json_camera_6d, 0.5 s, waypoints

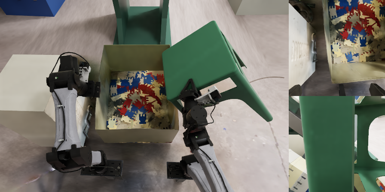R 206 -56 721, 16 -90 40, 64 40 65, 25. L -256 -23 778, 4 11 99, 100 2 -4, 92. Camera 1232, -2 -55 -84
{"right": {"position": [0.206, -0.056, 0.721], "rotation": [0.750, -0.152, -0.644, 0.642, 0.402, 0.653], "gripper": 0.025}, "left": {"position": [-0.256, -0.023, 0.778], "rotation": [0.025, -0.994, 0.107, 0.999, 0.020, -0.043], "gripper": 0.092}}

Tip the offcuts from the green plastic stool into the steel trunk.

{"right": {"position": [0.260, -0.104, 0.716], "rotation": [0.846, -0.024, -0.532, 0.506, 0.349, 0.789], "gripper": 0.000}, "left": {"position": [-0.256, -0.023, 0.778], "rotation": [0.025, -0.994, 0.107, 0.999, 0.020, -0.043], "gripper": 0.092}}
